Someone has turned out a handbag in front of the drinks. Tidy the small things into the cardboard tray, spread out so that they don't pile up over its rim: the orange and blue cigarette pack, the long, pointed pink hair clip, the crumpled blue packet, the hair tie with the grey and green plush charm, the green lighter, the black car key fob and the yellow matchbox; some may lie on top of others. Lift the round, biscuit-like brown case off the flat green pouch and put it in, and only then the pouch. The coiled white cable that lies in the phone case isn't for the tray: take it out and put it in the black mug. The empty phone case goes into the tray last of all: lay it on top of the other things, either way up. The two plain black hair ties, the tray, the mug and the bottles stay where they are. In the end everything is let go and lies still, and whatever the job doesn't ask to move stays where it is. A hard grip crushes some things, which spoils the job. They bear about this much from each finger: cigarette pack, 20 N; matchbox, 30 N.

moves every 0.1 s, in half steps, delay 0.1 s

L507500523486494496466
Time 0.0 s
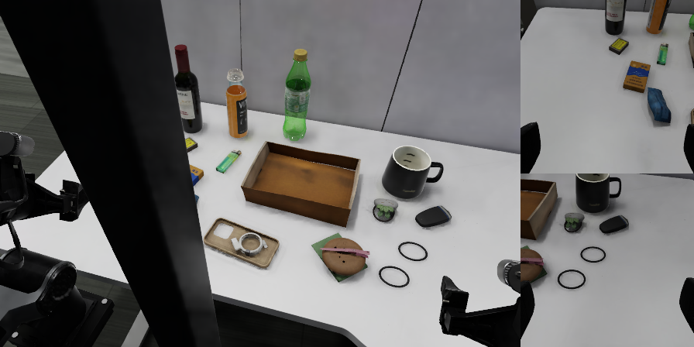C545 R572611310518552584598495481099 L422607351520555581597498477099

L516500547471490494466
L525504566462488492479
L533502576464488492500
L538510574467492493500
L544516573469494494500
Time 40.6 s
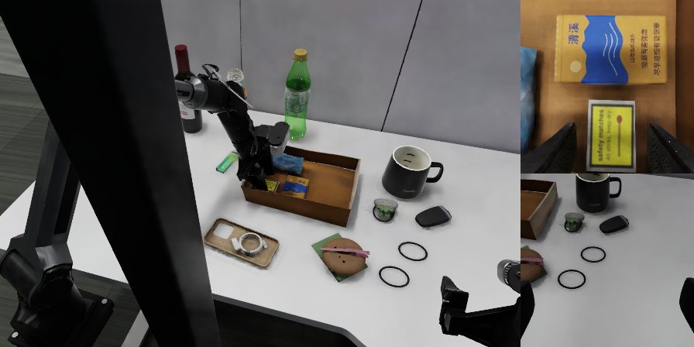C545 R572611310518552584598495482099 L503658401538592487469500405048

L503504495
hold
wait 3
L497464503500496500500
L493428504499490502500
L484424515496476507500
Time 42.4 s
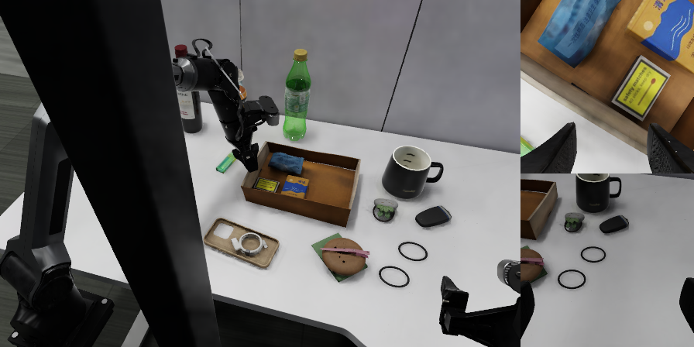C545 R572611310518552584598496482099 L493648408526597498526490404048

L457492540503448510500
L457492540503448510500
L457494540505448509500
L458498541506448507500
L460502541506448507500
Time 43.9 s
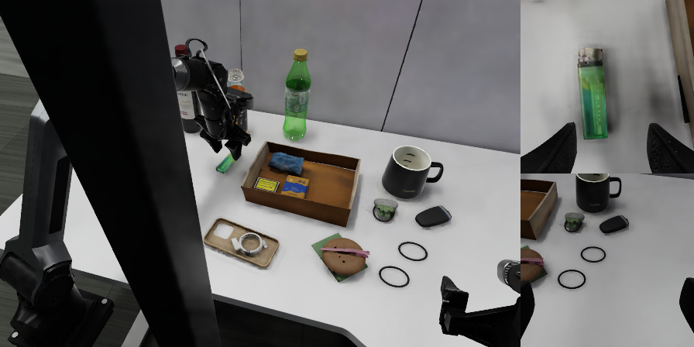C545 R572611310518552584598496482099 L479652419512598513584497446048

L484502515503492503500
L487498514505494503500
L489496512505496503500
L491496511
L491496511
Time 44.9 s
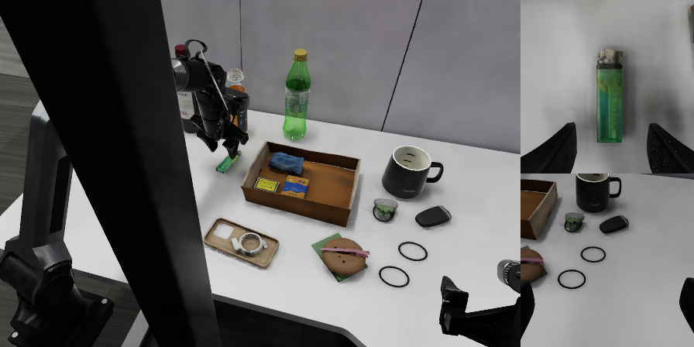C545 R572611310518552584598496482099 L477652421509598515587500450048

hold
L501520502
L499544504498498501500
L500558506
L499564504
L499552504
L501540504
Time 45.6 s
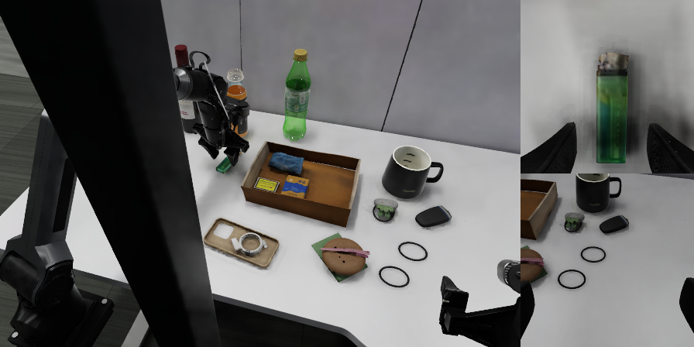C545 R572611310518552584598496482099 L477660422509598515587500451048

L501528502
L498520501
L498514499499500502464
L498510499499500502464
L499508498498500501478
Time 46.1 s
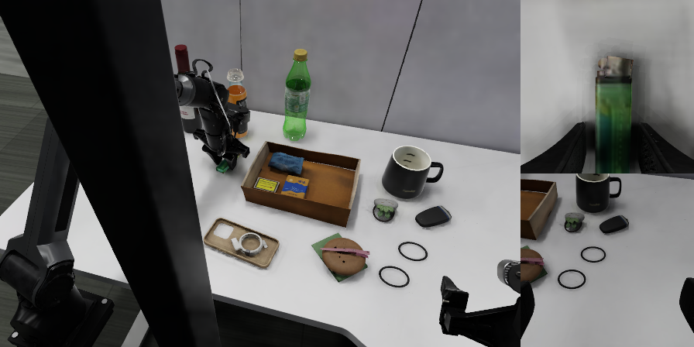C545 R572611310518552584598496482099 L477664423509598515587500451029

L499506498498500501490
L499506498498500501490
L499506498498500501491
L501488498
L501470498
L501444498
L502420499
L503428503
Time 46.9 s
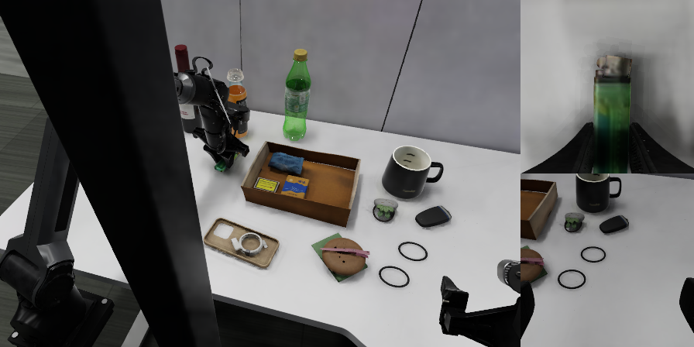C545 R572611310518552584598496482099 L476661423507599513587500451023

L503450503
L502472501
L502482499
L502482501
L502482501
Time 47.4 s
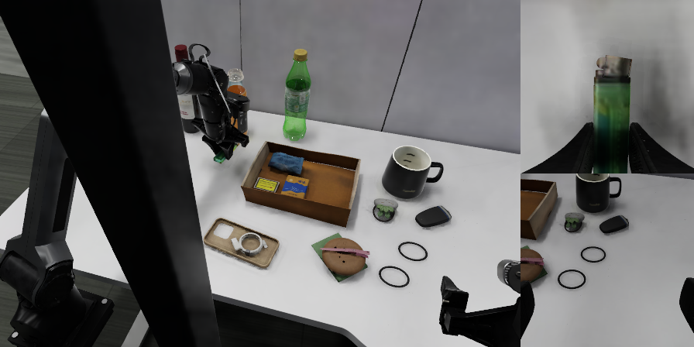C545 R572611310518552584598496482099 L476656423507599514587500451023

L502484501
L502488501
L502494501
hold
hold
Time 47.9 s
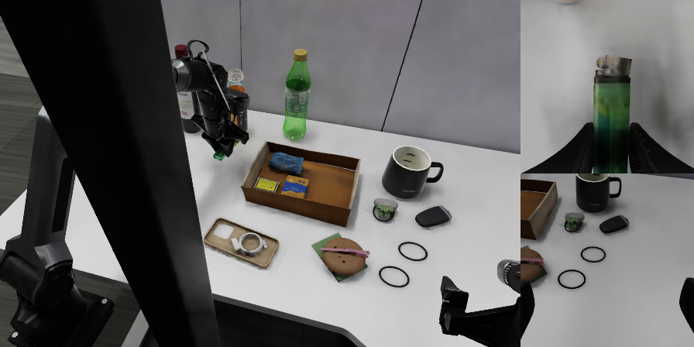C545 R572611310518552584598496482099 L477654423508599515587500451023

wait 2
L518484482499492498490
L536470467499482498490
L552462449499474498490
L560466441500470500490
L560476441501468502490
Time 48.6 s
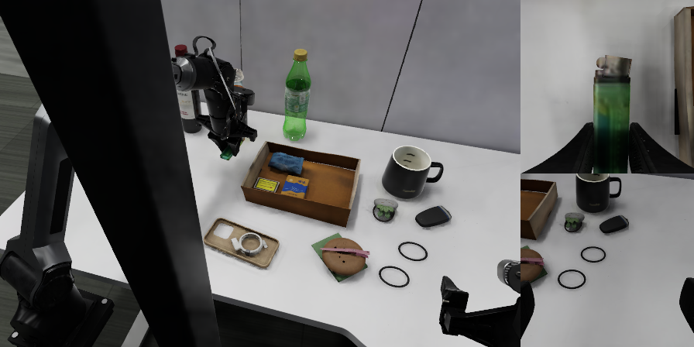C545 R572611310518552584598496482099 L482649418508599515591498460023

L558484441501468502490
L558492443501466502490
L560496443502466499490
L557510446502468499490
L549522452502472501490
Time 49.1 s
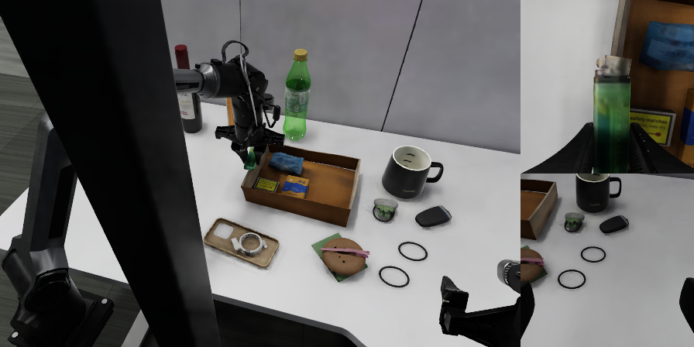C545 R572611310518552584598496482099 L495646406505599516598498481023

L536528465501478502490
L521538479501486504490
L512540490501492502490
L508540498
L506540498
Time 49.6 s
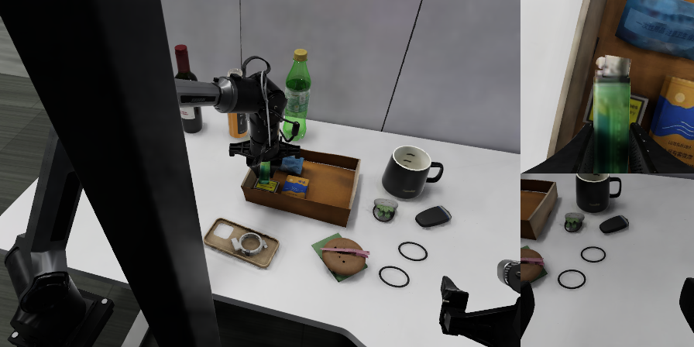C545 R572611310518552584598496482099 L501650400503599517600498493023

L503538497503498503490
L501536496
L499534496
L497534497
L497534497
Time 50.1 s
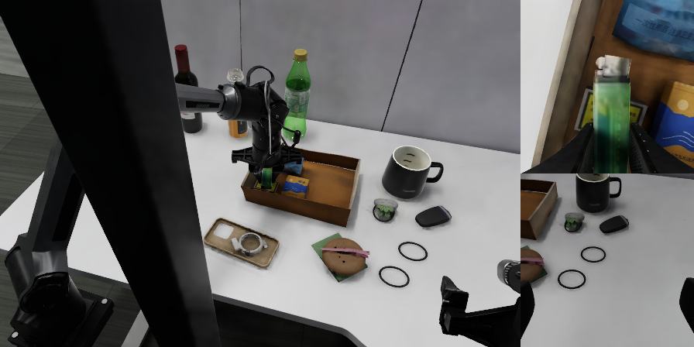C545 R572611310518552584598496482099 L502654400503598518600498495023

L497530497
L497524497501502502516
L497518497501502502516
L497516497501502502511
L497516497
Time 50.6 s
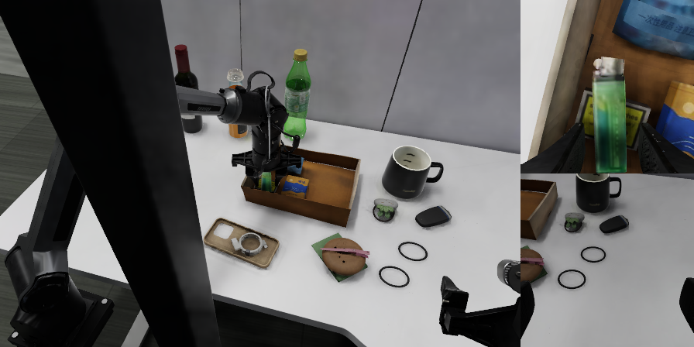C545 R572611310518552584598496482099 L502656400503598518600498495037

L497516497
L498512499
L499510498
L499504498
hold
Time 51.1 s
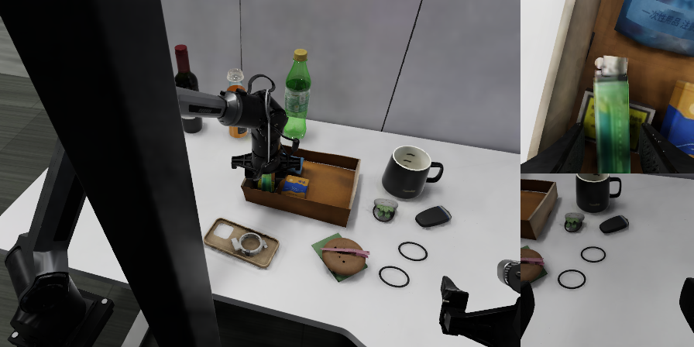C545 R572611310518552584598496482099 L502658399502598518600499494037

hold
hold
hold
R503486510493504510460 L500470500
R506474521487510518460 L500440500
R507468525483512522460 L500424500
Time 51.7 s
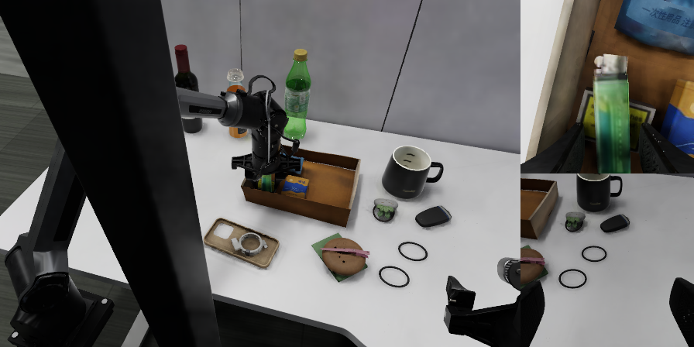C545 R572611311517554583598498481075 L502657399502598518600499495037

R508466533481514522460 L498406501
R507468540480514525471 L493400498503502497500
R505472540480512525488 L491406496
R495476554477508528500 L471422492
R486478567475506528500 L450440487
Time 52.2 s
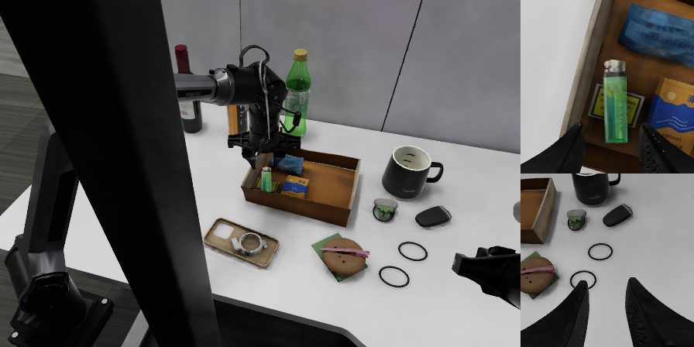C545 R573604318514567573596509473024 L500642400502598520600499495037

R477484578473504529500 L428460483496500501540
R472488581472502525500 L414478483493500504540
R470498577472502519500 L412488484493500504540
R464504575473500516500 L414492483496500501529
R454512572475500516500 L418494484498500499516
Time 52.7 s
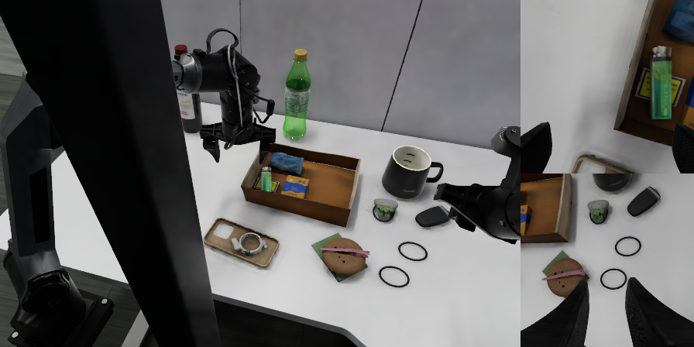C545 R567601334501580560593521470024 L486636396499598518600502494089

R454516570474500512500 L421494486499500498505
R451522566476498509500 L421494486
R448524563477498507500 L419494486
R444530558477498507500 L419496486
R440532553479498506500 L421496486
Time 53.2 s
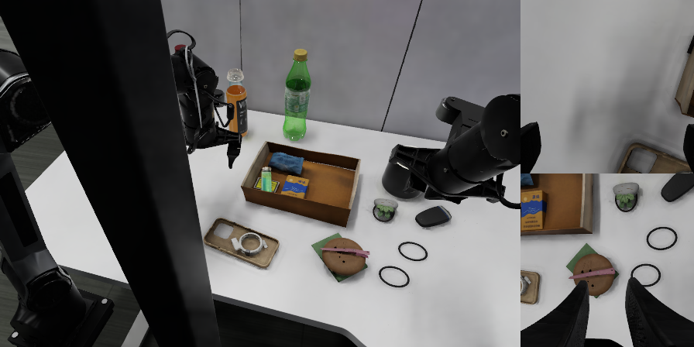C545 R557605348493589545592523467024 L468635393498598518600503494099

R439536547478500504500 L421496486499500498500
R438538543480500502500 L421496486
R435540540480498502500 L421496486
R435542535479498500500 L421496486499500498500
R436546531481498499500 L421496486
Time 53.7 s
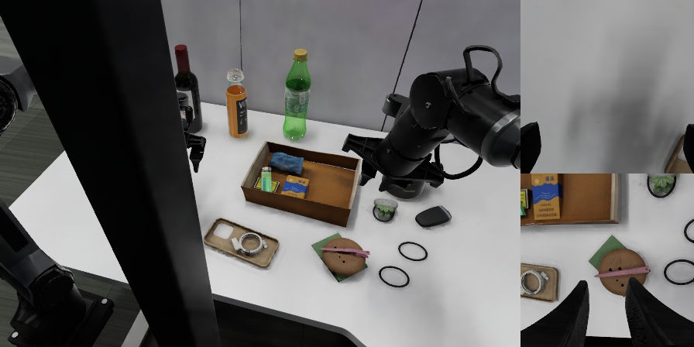C545 R543613358490594532592521466024 L451635390498598517600503495099

R434548525480498497500 L421496486
R433550520482498497500 L421496486500502500500
R432550518482498497500 L423496485
R433552513484498496500 L423496485
R434552511484498494500 L423496485
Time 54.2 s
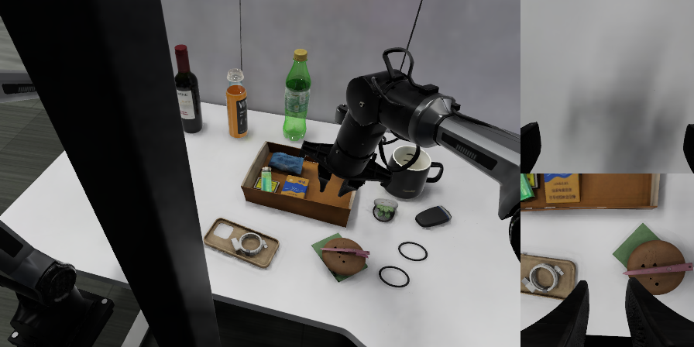C545 R529623363490597520593516466024 L434635387496599517600505495099

R435554504484498494500 L423496485
R434556503484498494500 L423496485
R437558498486498494500 L423496485501500498500
R438558493485498492500 L423498485
R438556489487498491500 L430498487502502499500
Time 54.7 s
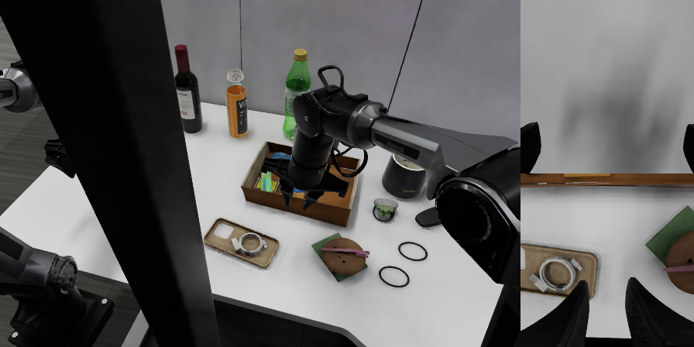C545 R514634364493599510594510468024 L417635383496599516600504495099

R447550488488498493500 L440498488
R462540490492500494500 L457496494
R472532489492500494500 L472496496
R476528490494500493500 L480496497
R479524492494500495500 L485496498
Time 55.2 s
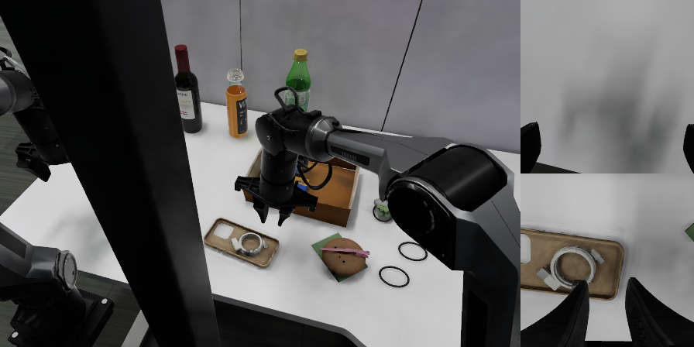C545 R504644362496600504595505469024 L406635381496599516600505494099

R483522492494500495500 L487496500
R490516495496500495500 L492496500
R493512496 L498496501
R492512494496500495500 L501496502
R492512494 L502496501
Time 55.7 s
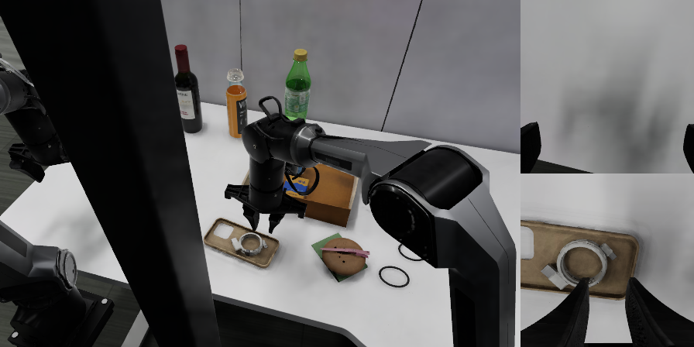C545 R500647361497600502595503469024 L403635381496599516600505494099

R494514493496500495500 L502496501
R496512495496500495500 L503496503
R499508498 L502496501
R502504499
R504502499
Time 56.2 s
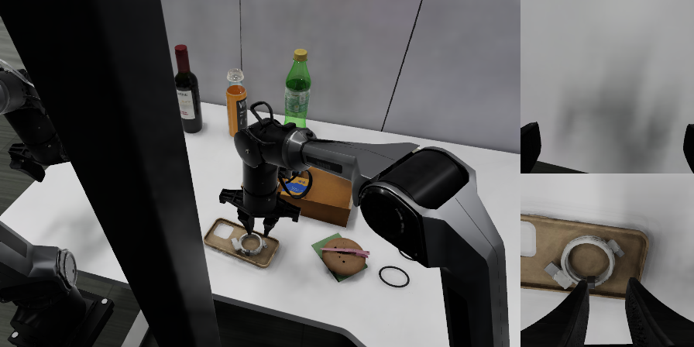C545 R498649360498600501595502469024 L404635381497599517600504494099

R506502498
R506502498
R506502498
hold
hold
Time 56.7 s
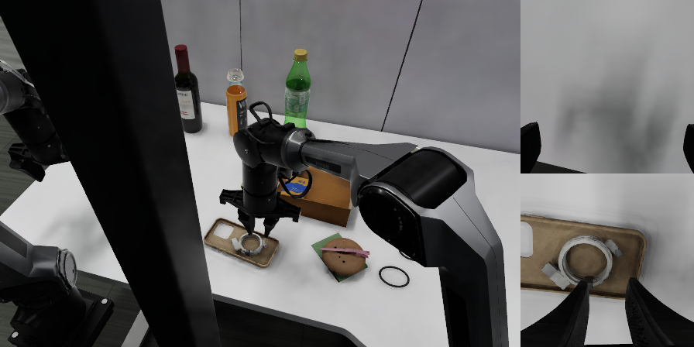C545 R499649360500600500595501469024 L404635381497599517600504494099

hold
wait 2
R498524501498492499500
R498548501495484497500
R496560501498484499500
R496562501498486501500
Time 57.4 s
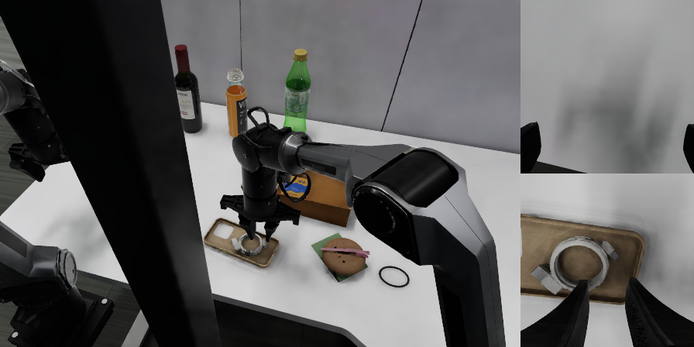C545 R499653359502600498596498472024 L404635381497599517600504494099

R497550503501492502500
R499540502
R498526501
R500516500
R500508500501498502475
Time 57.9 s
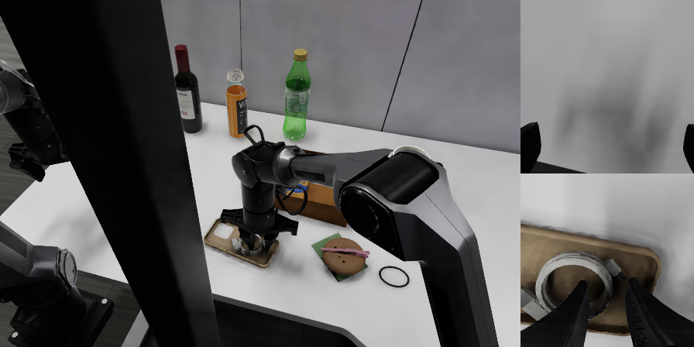C545 R499662360502600498597497476024 L404635381497599517600504494099

R500506500500498500475
R500504500500498500489
R500504500501498502495
R500504500501498502495
R500504500500498500495
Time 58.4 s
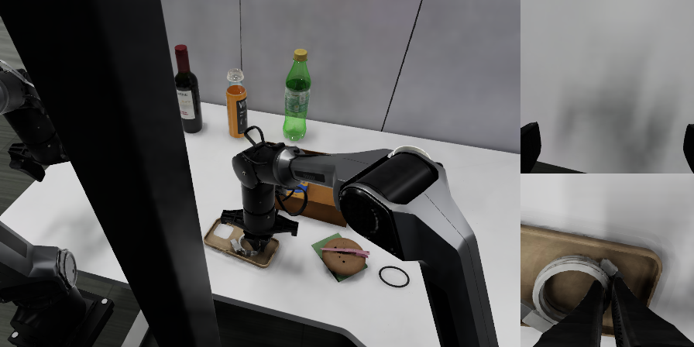C545 R499662360502600498597497476005 L404635381497599517600504494099

R498486501
R498468501
R498442501
R499418502
R498428501
R500450500
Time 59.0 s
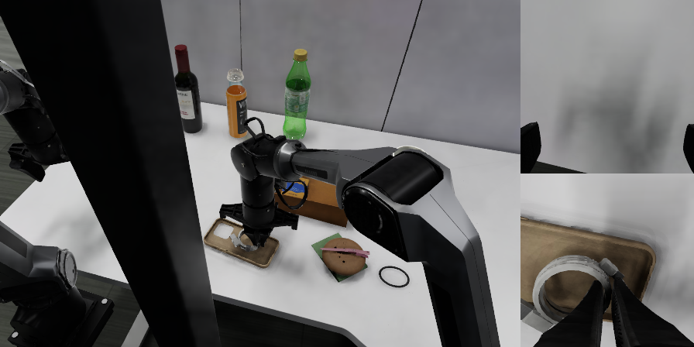C545 R499656360502600497597497477005 L404635381497599517600504494099

R499472498
R499480498
R500482500
R498482501
R498484501
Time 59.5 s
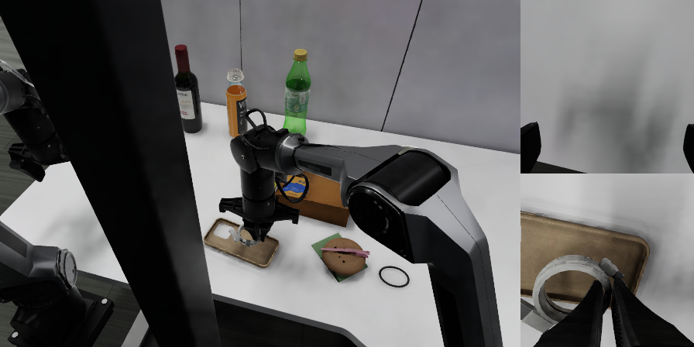C545 R499653360502600497597497477005 L404635381497599517600504494099

R498488501
R500494500
hold
hold
hold
